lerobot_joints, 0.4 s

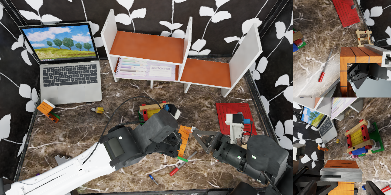R joints 39 34 46 -39 -4 63, 183 -140 270, 64 60 -47, -3 -60 -80, 72. L joints -62 86 77 -39 9 -43, 178 -72 243, 19 -68 -71, -43 -71 56, 7. Camera 22 40 818, 49 -2 -87, -3 -100 1
{"right_j1.pos": 39.5, "right_j2.pos": 34.3, "right_j3.pos": 46.0, "right_j4.pos": -39.4, "right_j5.pos": -3.6, "right_j6.pos": 63.4, "right_grip.pos": 75, "left_j1.pos": -61.6, "left_j2.pos": 85.7, "left_j3.pos": 77.4, "left_j4.pos": -38.6, "left_j5.pos": 9.1, "left_j6.pos": -42.8, "left_grip.pos": 7}

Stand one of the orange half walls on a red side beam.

{"right_j1.pos": 39.5, "right_j2.pos": 34.3, "right_j3.pos": 46.1, "right_j4.pos": -39.4, "right_j5.pos": -3.6, "right_j6.pos": 63.3, "right_grip.pos": 76, "left_j1.pos": -57.0, "left_j2.pos": 91.1, "left_j3.pos": 85.6, "left_j4.pos": -55.8, "left_j5.pos": 2.3, "left_j6.pos": -42.7, "left_grip.pos": 0}
